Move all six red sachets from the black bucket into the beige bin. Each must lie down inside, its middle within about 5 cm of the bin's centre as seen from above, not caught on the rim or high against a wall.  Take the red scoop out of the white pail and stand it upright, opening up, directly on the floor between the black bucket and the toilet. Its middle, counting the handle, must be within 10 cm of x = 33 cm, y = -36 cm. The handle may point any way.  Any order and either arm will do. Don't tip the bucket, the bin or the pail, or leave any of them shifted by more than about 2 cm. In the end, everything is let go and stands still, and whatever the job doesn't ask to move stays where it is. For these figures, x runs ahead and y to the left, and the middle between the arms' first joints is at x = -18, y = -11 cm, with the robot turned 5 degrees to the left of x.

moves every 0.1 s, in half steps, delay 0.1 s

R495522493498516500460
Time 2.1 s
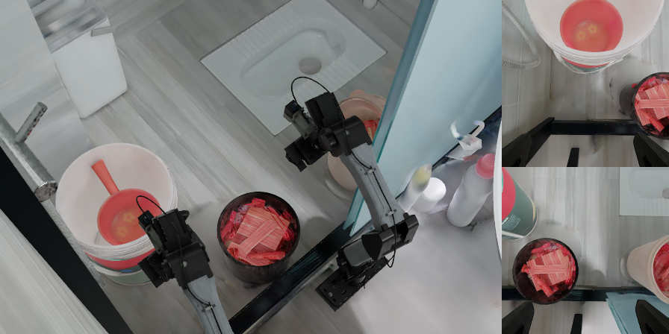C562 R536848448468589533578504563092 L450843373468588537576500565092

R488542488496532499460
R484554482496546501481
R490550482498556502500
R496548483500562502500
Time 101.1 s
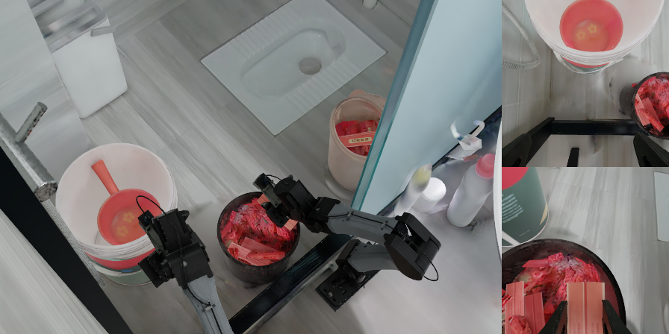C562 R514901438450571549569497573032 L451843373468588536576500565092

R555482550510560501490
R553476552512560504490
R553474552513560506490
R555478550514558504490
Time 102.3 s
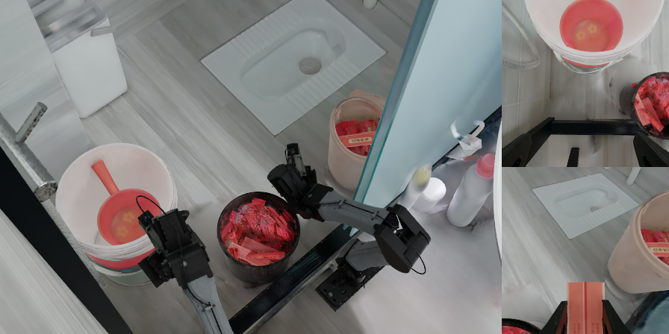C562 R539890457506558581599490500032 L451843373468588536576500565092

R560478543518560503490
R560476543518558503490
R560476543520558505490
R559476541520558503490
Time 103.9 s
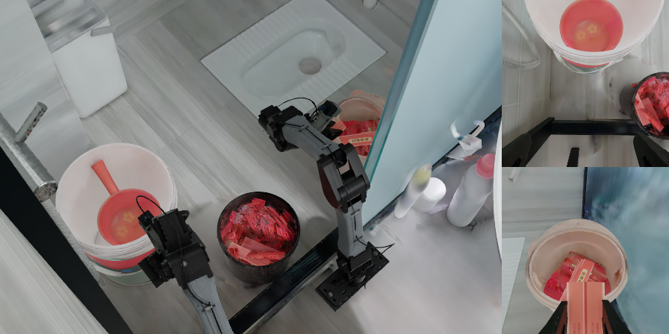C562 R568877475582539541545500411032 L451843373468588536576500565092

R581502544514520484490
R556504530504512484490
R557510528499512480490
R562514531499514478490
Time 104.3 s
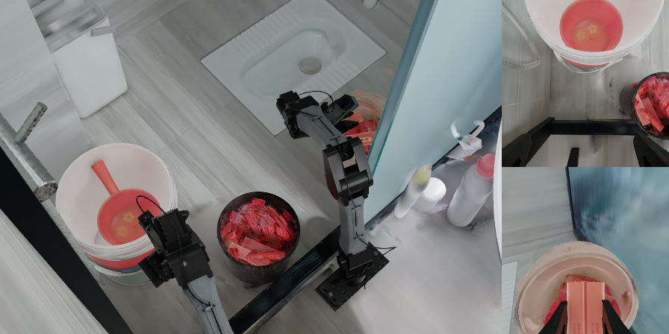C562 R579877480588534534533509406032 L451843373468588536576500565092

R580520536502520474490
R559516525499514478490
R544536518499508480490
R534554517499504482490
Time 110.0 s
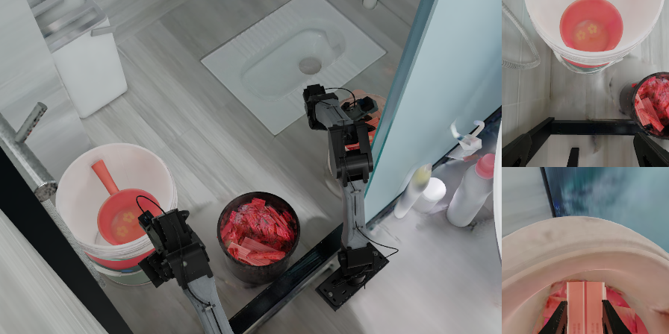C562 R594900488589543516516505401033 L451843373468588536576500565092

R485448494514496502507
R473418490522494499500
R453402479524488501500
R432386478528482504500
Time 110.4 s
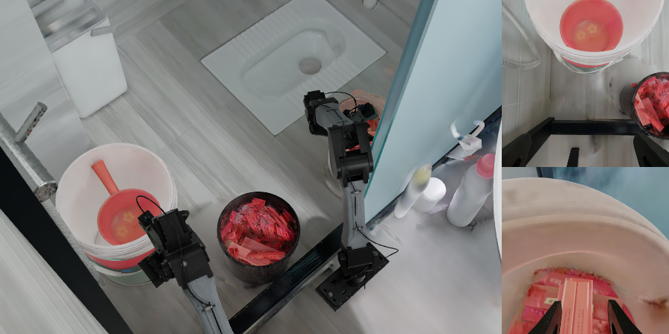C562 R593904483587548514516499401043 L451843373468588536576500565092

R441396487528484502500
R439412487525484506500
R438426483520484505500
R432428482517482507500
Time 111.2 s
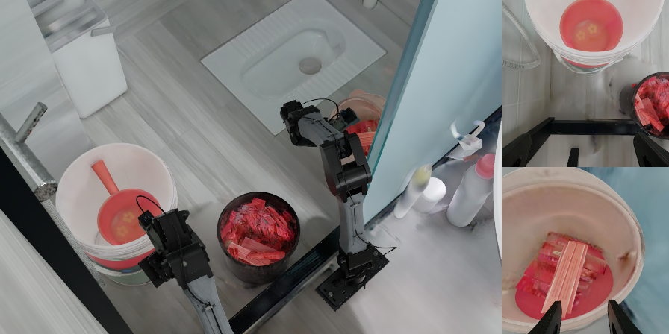C562 R577898475579556525533497406043 L451843373468588536576500565092

R464430499524492503500
R469430502524494503500
R473430504526494504500
R475428506528494504500
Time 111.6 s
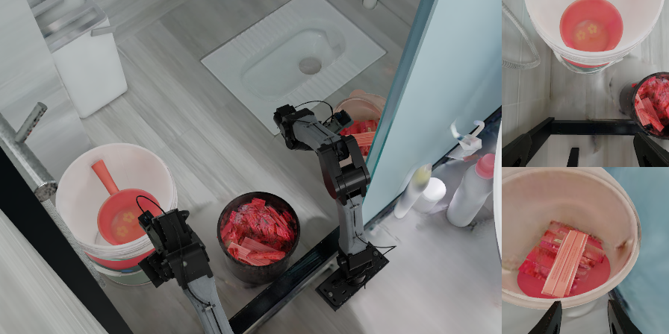C562 R572898473577558527537495407043 L451843373468588536576500565092

R477428507528494504500
R477428507526494502500
R479430507526496502500
R485432508526496500500
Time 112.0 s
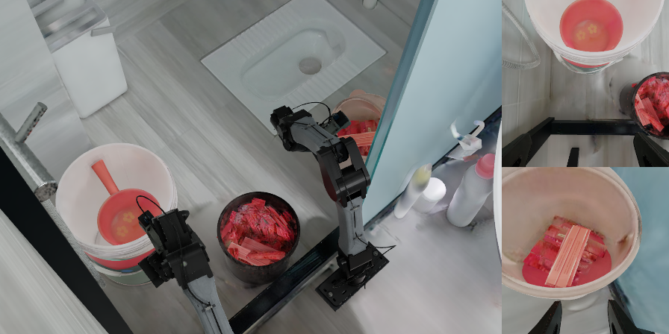C562 R570898472575560529539495408043 L451843373468588536576500565092

R488432512528498502500
R492430513528498500500
R492430515528500500500
R492430515528500500500
R492430515528498500500
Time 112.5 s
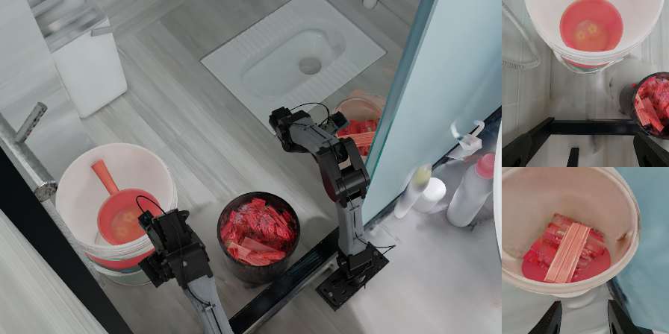C562 R569898471574560529540495408043 L451843373468588536576500565092

R492434515526498500500
R496448516520500499500
R498468514514500498500
R499484508506500499500
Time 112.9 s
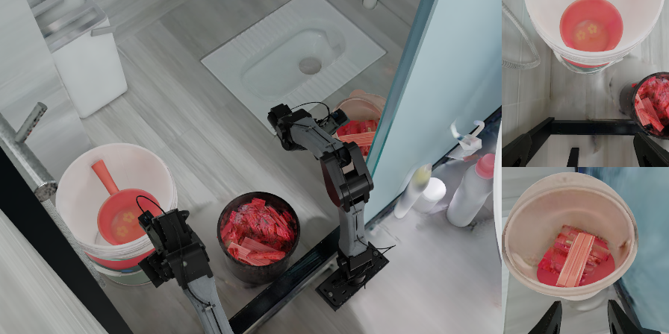C562 R568891473574558535540504409043 L451843373468588536576500565092

R499492504
R498496502
hold
hold
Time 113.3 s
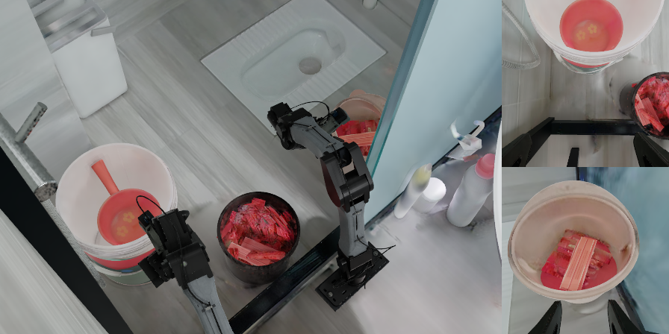C562 R568890474574556536540506409043 L451843373468588536576500565092

hold
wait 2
R488504486495484503463
R474508470491470507463
R469516451481456505485
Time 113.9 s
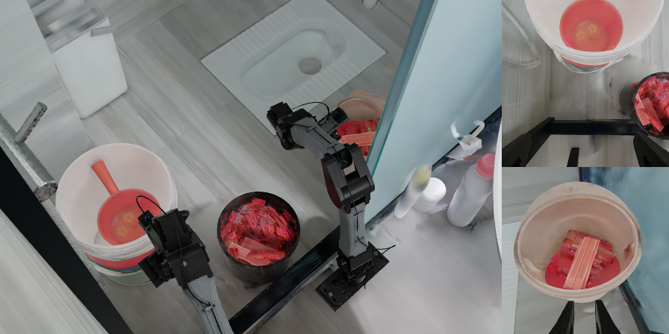C562 R567889474572557541543510410011 L451843373468588536576500565092

R468530443471450502500
R470542441466448499500
R468546441464446499505
R466546443464446499505
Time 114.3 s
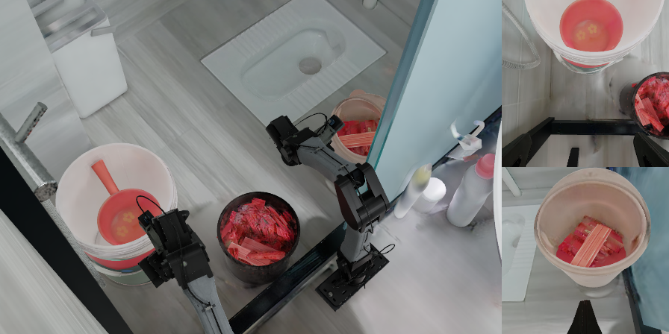C562 R561888468557561554562510422001 L451843373468588536576500565092

R464544442466444499505
R464546442467444501500
R464546442467444501500
R462548442469442502500
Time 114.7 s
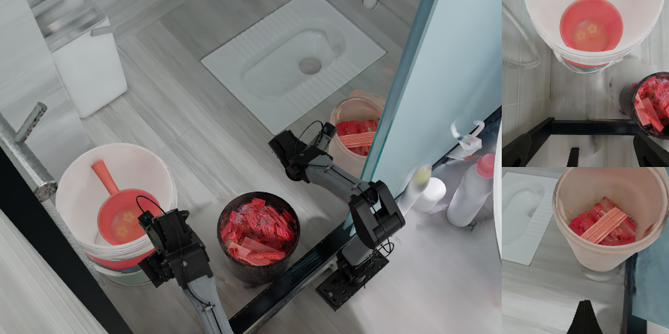C562 R556890461540568561580506441001 L451843373468588536576500565092

R460548442470442500500
R458550439470442500500
R458550441469442502500
R458550441471442502500
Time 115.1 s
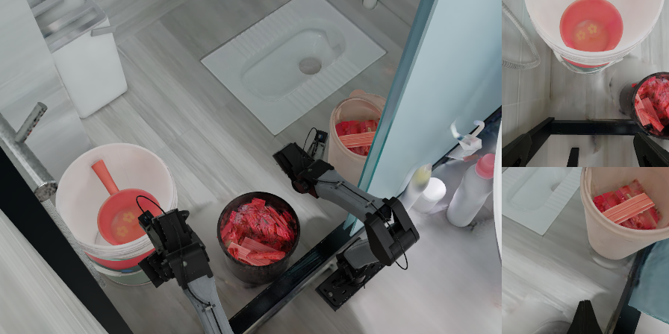C562 R550892455521575563593505464001 L451843373468588536576500565092

R456548439471442502500
R454548439471440502500
R455548437473440504500
R455550435473440504500
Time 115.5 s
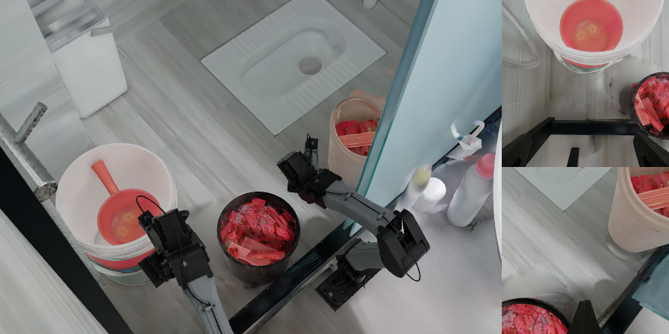C562 R543894448502580560599507488001 L451843373468588536576500565092

R453548435473440504500
R453548435473440504500
R453548433473438504500
R455548431473438504500
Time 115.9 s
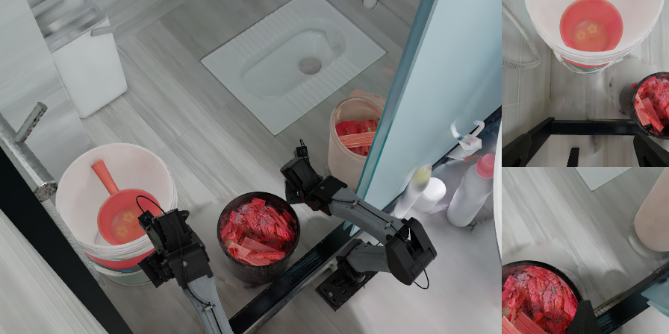C562 R537896442484584551598511514001 L451843373468588536576500565092

R453546431473438504500
R454546429473438506500
R454544425473438506500
R457544423475436506500
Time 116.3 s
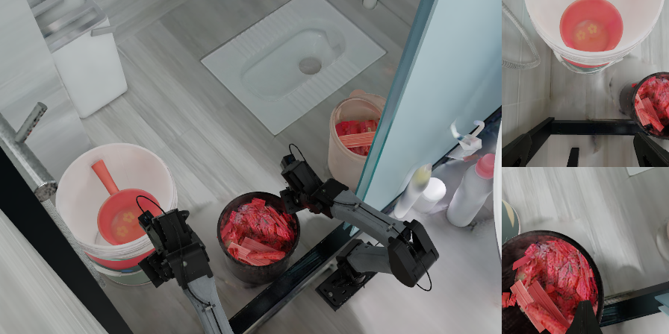C562 R529899435469587538591516538001 L451843373468588536576500565092

R457542423475436508500
R459542423473436508500
R457542423473438508500
R458542425473438508500
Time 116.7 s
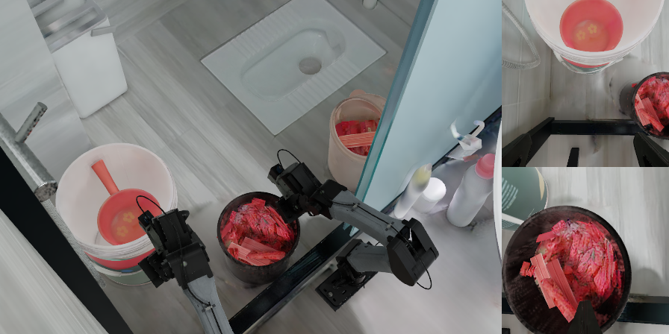C562 R523901428457588521577523559001 L451843373468588536576500565092

R462536428475438508500
R471532437474438510500
R474524444476436513500
R477518452476436515500
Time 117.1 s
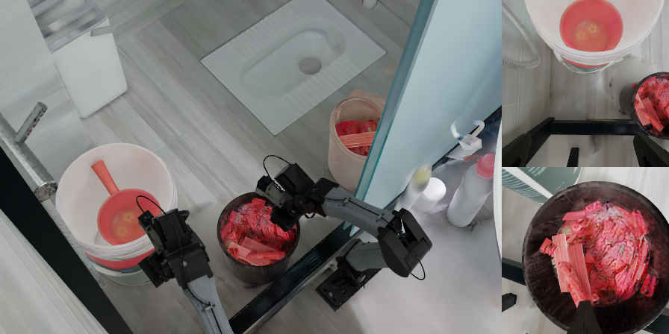C562 R517906420453588500558531575001 L451843373468588536576500565092

R475508460477438517500
R460514452482454516500
R448526440486470514500
R447534432487482508500
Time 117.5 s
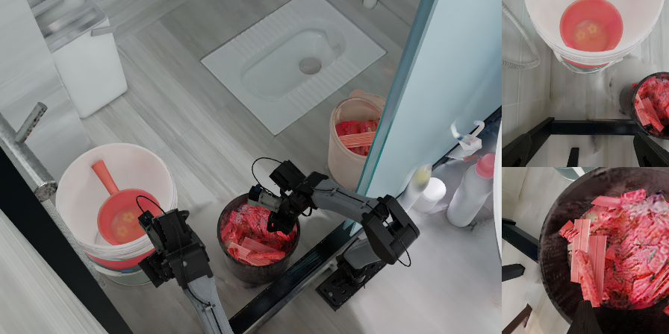C562 R512908415452586482536538585001 L451843373468588536576500565092

R466564428478492497500
R479588432474500486500
R486600439474504482500
R501580452478504483500
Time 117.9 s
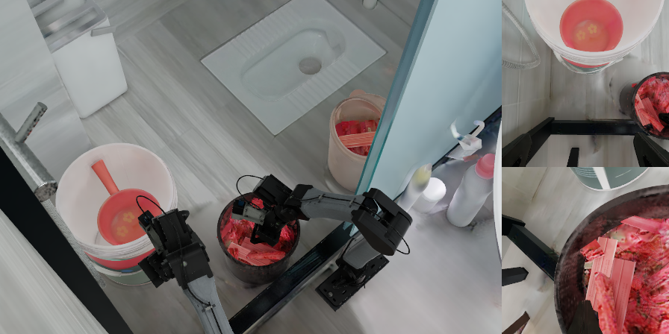C562 R501914408450583477527540587001 L451843373468588536576500565092

R509578463482506485500
R508574471486504488500
R512578469486502488500
R520562471486502488500
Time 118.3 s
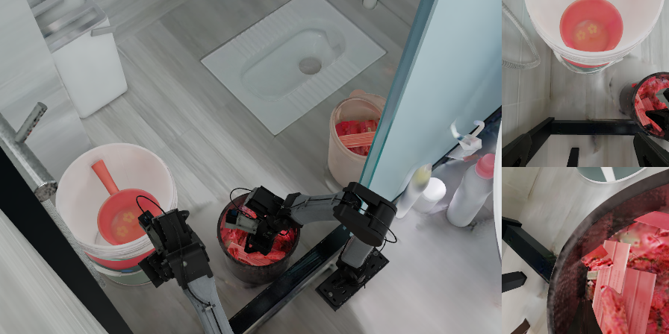C562 R498923405451584476530542586001 L451843373468588536576500565092

R522554473488500488500
R520552477489500490500
R520554477487500490500
R524552475487500490500
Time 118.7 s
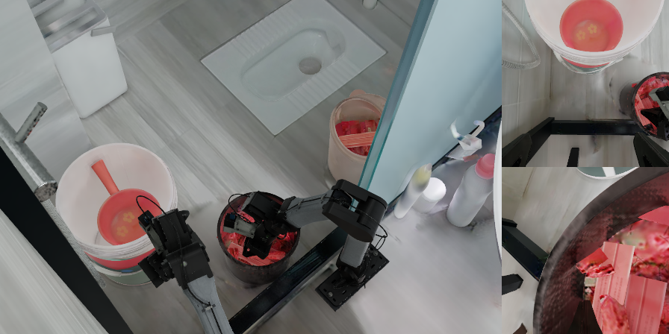C562 R497928404451584476531542585001 L451843373468588536576500565092

R524548475487498490500
R524546473489498490500
R524546473489498490500
R526544473487498490500
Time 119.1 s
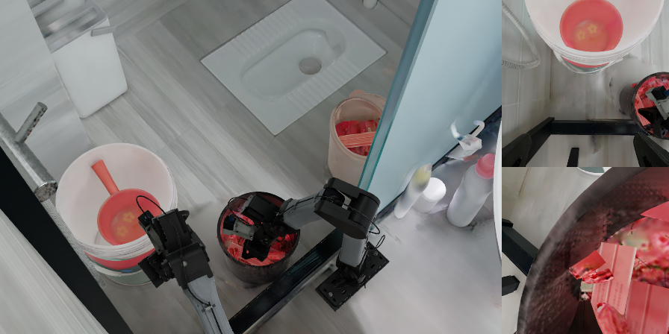C562 R496931404452584476531542585001 L451843373468588536576500565092

R528538476487500490500
R527532478489498490500
R525528477489498492500
R525528477489498492500
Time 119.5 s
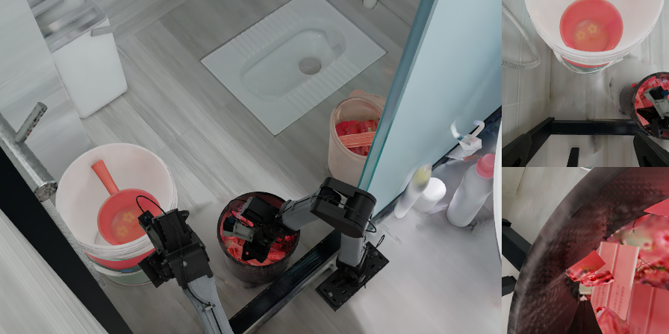C562 R496933403452584476531542585001 L451843373468588536576500565092

R525528477489498492500
R527528478489498490500
R523522479489498492500
R514512486492498497500
R514512490495500495500
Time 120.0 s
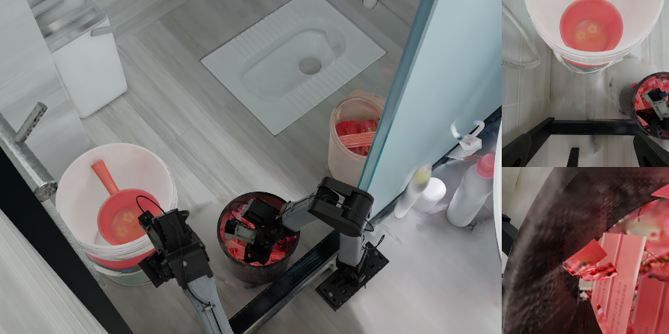C562 R498935402454585473532544584001 L451843373468588536576500565092

R511508494
R507506497
R507506497
R507506497
R507504497
R507504497
R507504497
R505504497
R505504497
R504504499
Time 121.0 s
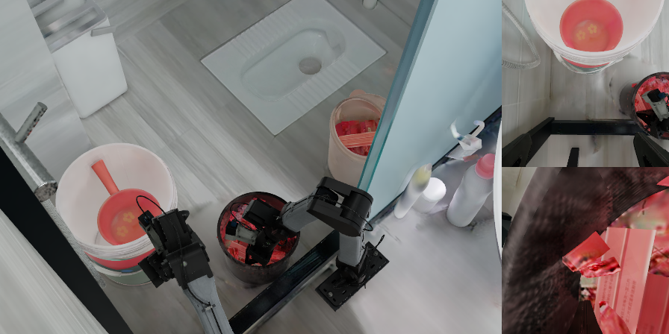C562 R498936401454584472532545583002 L451843373468588536576500565092

R504504499
R504504499
R504504499
R504504499
R504504499
R504504499
R504504499
R509502509
R515498520
R518498531
R516496541
R513496550508498503500
R508496558512498504500
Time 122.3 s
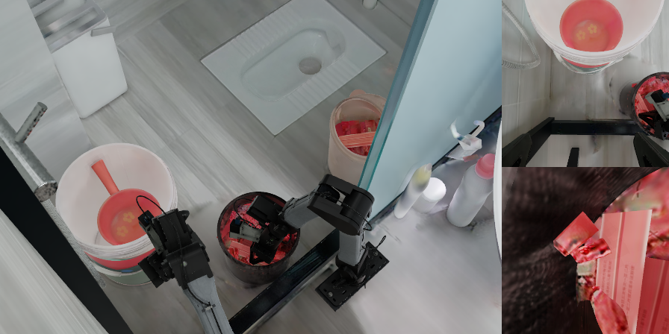C562 R502936401456583467533550580002 L451843373468588536576500565092

R505496563516498504500
R504496569518498503500
R495482564525498508500
R483468560531498512500
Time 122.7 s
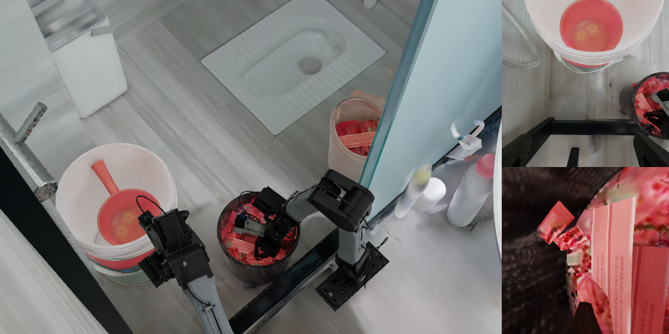C562 R505936404455582463532553578001 L451843373468588536576500565092

R474450555534498517500
R468434554535498523500
R468432552538504516500
R475438549542510502500
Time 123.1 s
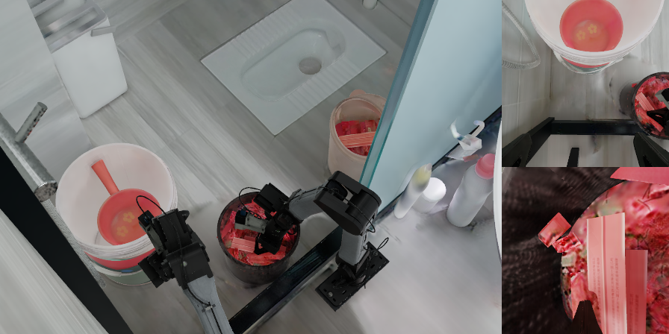C562 R505932408454584471531546583001 L451843373468588536576500565092

R481446550544518492500
R478446553546522488500
R473440561548524491500
R464432568552526491500
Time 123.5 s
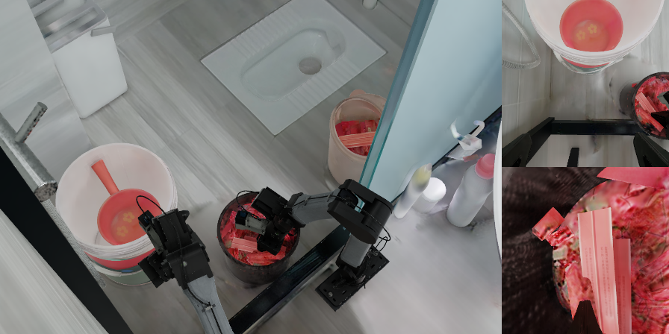C562 R508930410464592485538529588001 L451843373468588536576500565092

R459434563542522502500
R458440557531516511500
R461446547522510515500
R458446538518506517500
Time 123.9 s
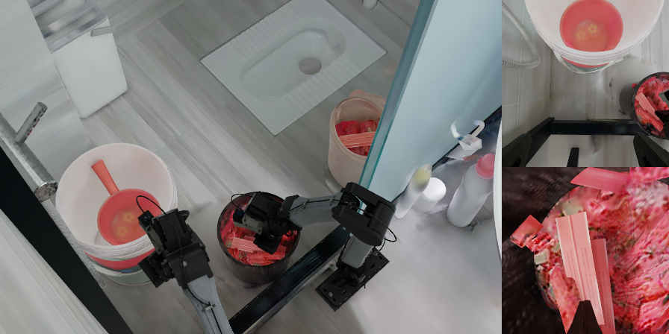C562 R509928414472596500546514588001 L451843373468588536576500565092

R457446534516504518500
R455446532516504518500
R464454525512502516500
R478474515507500509500
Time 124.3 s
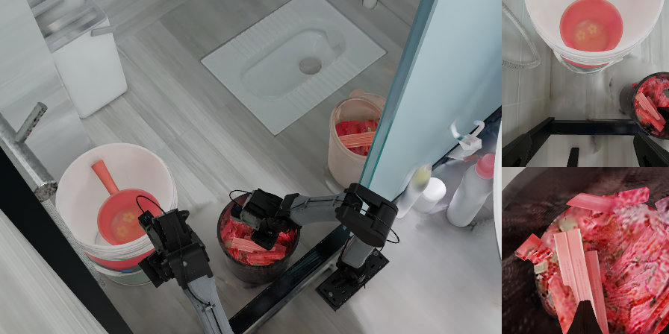C562 R506923417468594505547511587001 L451843373468588536576500565092

R489488506
R495496503
R496498501
hold
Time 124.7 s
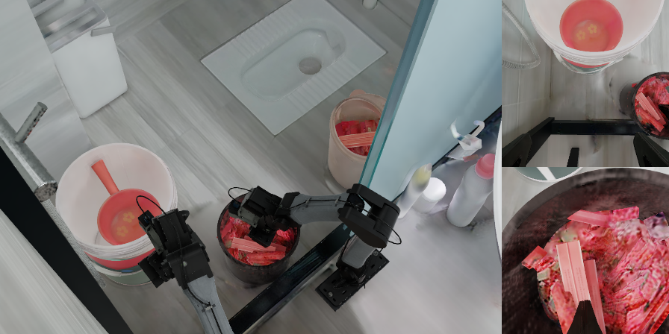C562 R504921418465594507547511587001 L451843373468588536576500565092

hold
R480516497507488507540
R465534493514478512540
R484546484510480503529
R510572473507478491512
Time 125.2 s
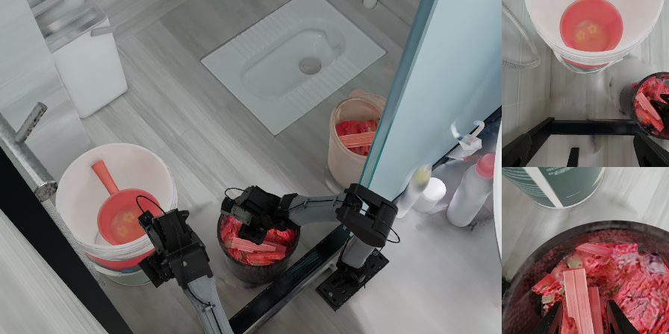C562 R495919421454588512542510590044 L451843373468588536576500565092

R509570477507478491505
R509566477507480491500
R519564479504486488500
R523562483500490486500
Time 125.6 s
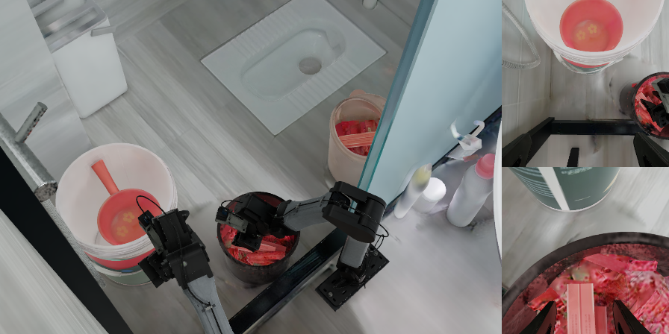C562 R491924419450585513533506594052 L451843373468588536576500565092

R524558485498494486500
R526550486498496486500
R524544485498496488500
R522544487498496488500
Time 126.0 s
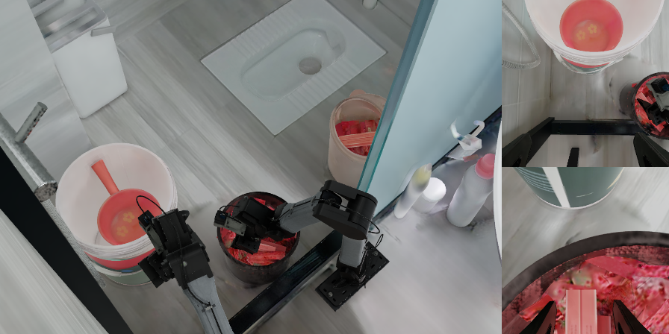C562 R490928419450586513531504595052 L451843373468588536576500565092

R522548487498498488500
R522548487497498490500
R522542487497498490500
R526538486496498487500
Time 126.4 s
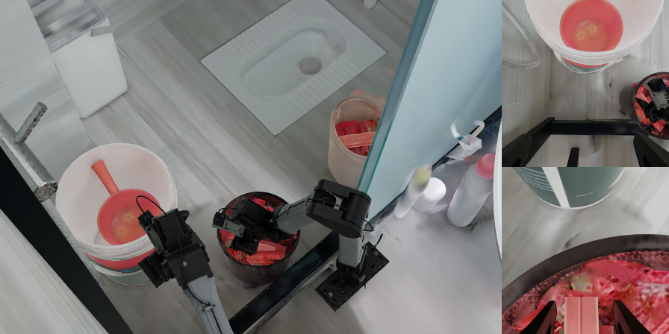C562 R488930419450586513531504595052 L451843373468588536576500565092

R528536486496498487500
R528532486495498489500
R526530486495498489500
R526530488495498489500
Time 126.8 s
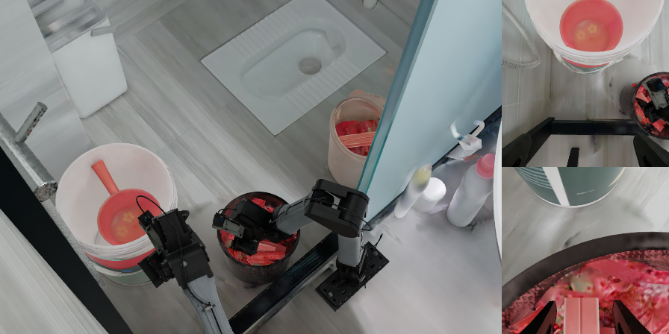C562 R489931419451586513531504595052 L451843373468588536576500565092

R526530488495498489500
R524526487497498492500
R520518491497498493500
R509508493
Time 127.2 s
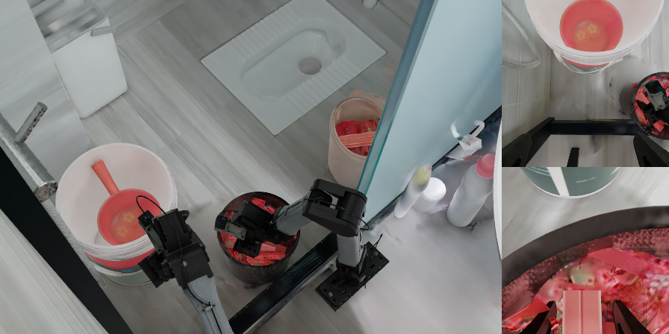C562 R491934418454588512531504595052 L451843373468588536576500565092

R507506495
R507506495
R507506497
R507506497
R507506497
R507506497
R507506497
R507506497
R507506497
R507506497
R507506497500500498470
R507506497500500498470
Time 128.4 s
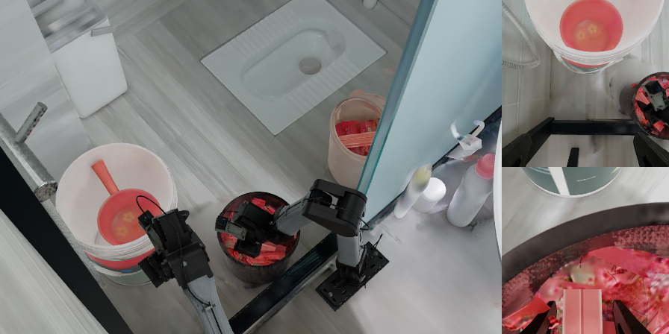C562 R491934418453588511531504595044 L451843373468588536576500565092

R506506499501500496486
R506506499499500496491
R506504499501500496491
R506506499501500496491
R506506499
R506504499
R504492501502500500490
R504480501503500505490
R506450499506500515490
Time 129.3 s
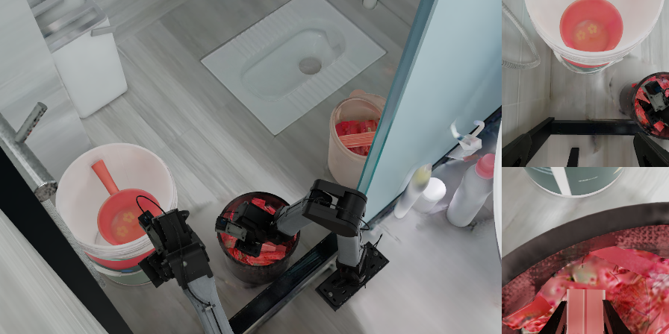C562 R491934418453588511530504595032 L451843373468588536576500565092

R502418500510502526490
R487384506513502534490
R480370509513502534490
R482368510510502530490
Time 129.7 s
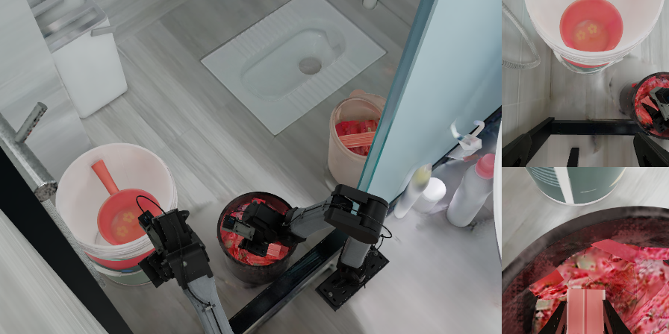C562 R494925417446583514529503596032 L451843373468588536576500565092

R485368508508502525490
R476396511507502521490
R463416517509502522490
R465438515508502517490
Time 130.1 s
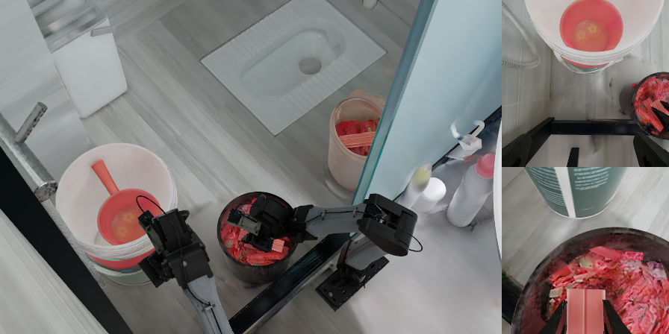C562 R496913416442580516529503596032 L451843373468588536576500565092

R472450512506502515490
R472448514506502515490
R472448514506502515490
R476454513504502513490
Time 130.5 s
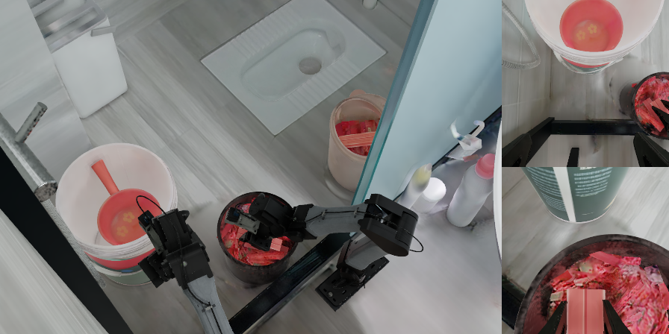C562 R494910416440578516529502596032 L451843373468588536576500565092

R487472508503502508490
R495490505
R499498504
hold
